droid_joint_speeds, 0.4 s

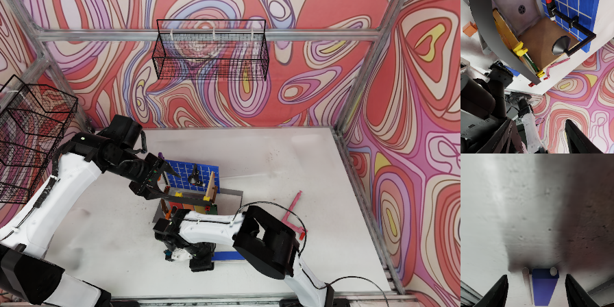R joints 68 123 89 -70 6 -24, 152 3 19, 1 -26 -96, 100 2 0, 57. L joints -20 88 94 -76 35 -74, 268 100 270, 6 -64 -77, 73 -50 47, 54. Camera -120 -59 872, 64 -1 -77, -1 -100 0

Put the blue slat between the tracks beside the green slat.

[0.00, 0.00, 0.00, 0.00, 0.00, 0.00, 0.32, 0.00, 0.00, 0.00, 0.00, 0.00, 0.00, 0.37]
